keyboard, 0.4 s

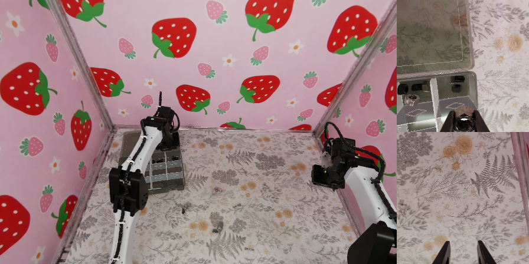R 460 729 398, 9 95 31, 96 0 -28, 31. L -121 767 589, 13 94 31, 98 -17 8, 23. Camera 890, 0 75 67, 100 0 0

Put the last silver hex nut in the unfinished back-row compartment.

L> a2 f50 w2 k5 j1 x23
